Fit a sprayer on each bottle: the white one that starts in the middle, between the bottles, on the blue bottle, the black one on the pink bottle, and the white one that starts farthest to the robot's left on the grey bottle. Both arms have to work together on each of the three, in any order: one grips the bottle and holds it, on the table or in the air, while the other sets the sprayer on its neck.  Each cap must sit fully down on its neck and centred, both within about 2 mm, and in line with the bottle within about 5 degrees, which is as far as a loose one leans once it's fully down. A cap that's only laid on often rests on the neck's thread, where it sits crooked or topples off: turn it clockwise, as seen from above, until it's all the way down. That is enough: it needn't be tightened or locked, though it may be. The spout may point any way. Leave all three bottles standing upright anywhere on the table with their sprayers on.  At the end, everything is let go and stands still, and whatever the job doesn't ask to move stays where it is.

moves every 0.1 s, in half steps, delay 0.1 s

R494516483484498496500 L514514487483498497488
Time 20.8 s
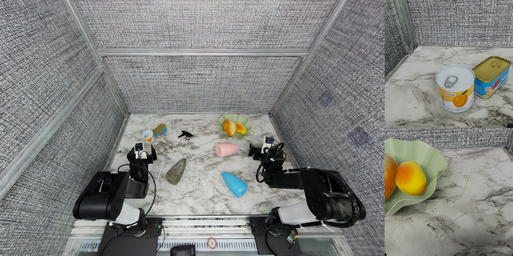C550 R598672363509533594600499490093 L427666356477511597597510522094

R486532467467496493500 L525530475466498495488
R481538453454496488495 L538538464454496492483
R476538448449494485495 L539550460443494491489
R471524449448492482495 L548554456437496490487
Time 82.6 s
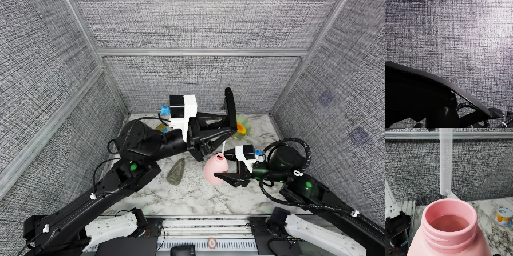C550 R519603301402508518517497598065 L521553302591461510511500401031

R501506503
R501506503
R501506503
R501506503
R501506503
R501506503
R501506503
R499506502 L495506502501500498490
R499506502 L490512501502502497490
R499506502 L488518500505500496490
R499504502 L484516496507502492490
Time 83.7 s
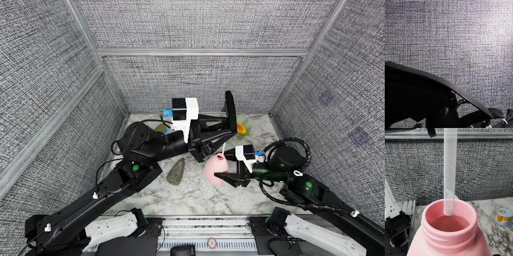C550 R519603301402508518517497598065 L522556303592462510511500401031

R500504500 L483528493508500491490
L484542491509500489490
L491558492507502492490
L494556494505502491490
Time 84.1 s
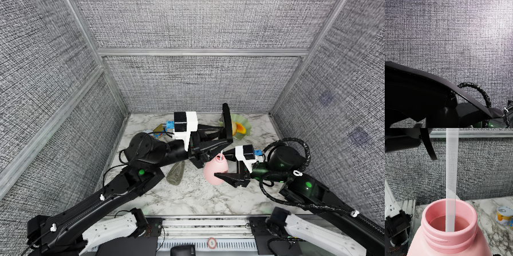C550 R519604301402509518517497598065 L522566303592462510511500401031

L493544496505500491490
L491514492507500492490
L485504494507500492490
L485500494507500492490
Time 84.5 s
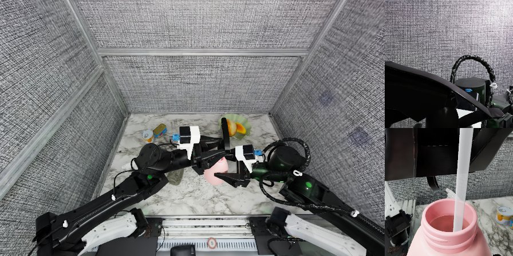C550 R519604301402509518517497598065 L523577304592463510511499401031

L489512496504500493490
L493514496
L493510496
L492504498
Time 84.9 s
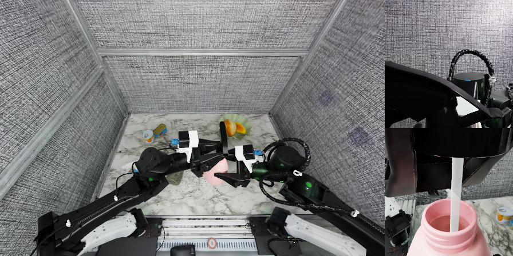C550 R519604301402509518517497598065 L523581303592462510510499401031

L492502498502500497490
L494502499
L494504499
L494502499
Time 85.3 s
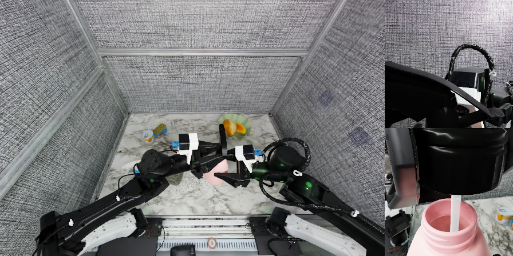C550 R519604301402509518517497598065 L523584304592462510510499401031

L494498499
L494492499
L494490499
L493490501
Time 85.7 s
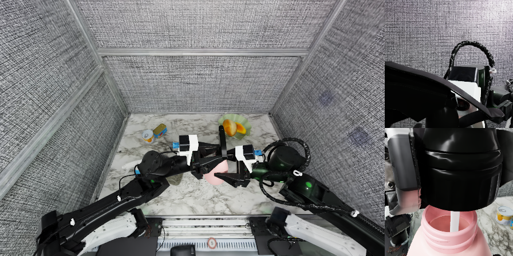C550 R519604301402509518517497598065 L523585303592462510510499401031

L493492501
L494494499
L497494498
L497496498
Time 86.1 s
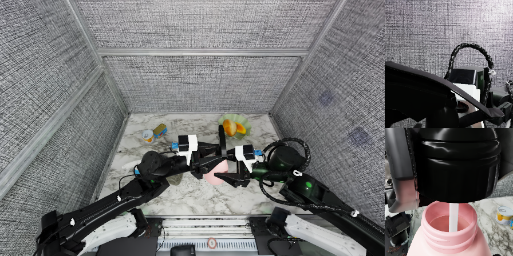C550 R519604301402509518517497598065 L522584303592461510510500401031

hold
hold
hold
hold
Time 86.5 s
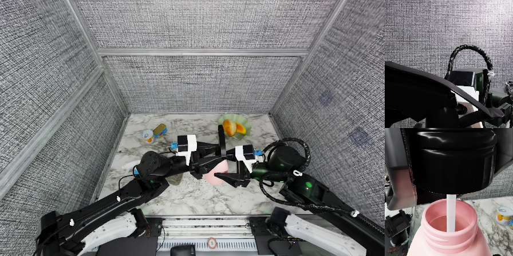C550 R519604301402509518517497598065 L522583303591460509510500401031

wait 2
L502510501
L503518499501500498490
L503524499
L503524499
L503520499
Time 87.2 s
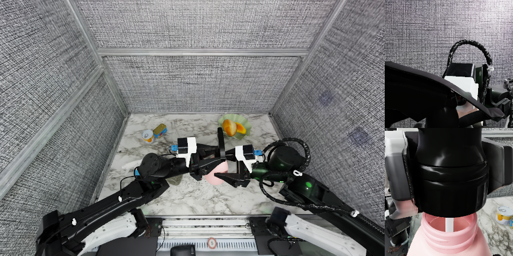C550 R519604301402509518517498598065 L522586303591461509510500401031

L503518499
L505518496501502498490
L505520491500506500490
R499496490502486501490 L507520488499516502490
